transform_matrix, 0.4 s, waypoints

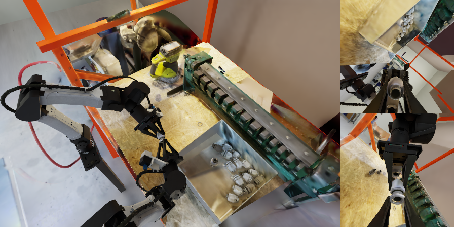R 284 -23 202, 29 96 -1, 56 -16 81, 25. L 291 17 205, 30 -84 -45, 66 -16 73, 27. Camera 137 -301 875, 30 47 -83, 85 -52 1
right matrix: -0.774 0.563 0.292 0.284 0.241 -0.164 0.957 -0.023 0.586 0.810 -0.009 0.202; gripper: 0.025
left matrix: 0.688 0.662 0.297 0.291 0.517 -0.161 -0.841 0.017 -0.509 0.732 -0.453 0.205; gripper: 0.027

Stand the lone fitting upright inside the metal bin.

right matrix: -0.750 0.596 0.287 0.283 0.230 -0.171 0.958 -0.021 0.620 0.785 -0.008 0.204; gripper: 0.000
left matrix: 0.715 0.663 0.223 0.281 0.457 -0.201 -0.867 0.012 -0.530 0.721 -0.446 0.204; gripper: 0.000
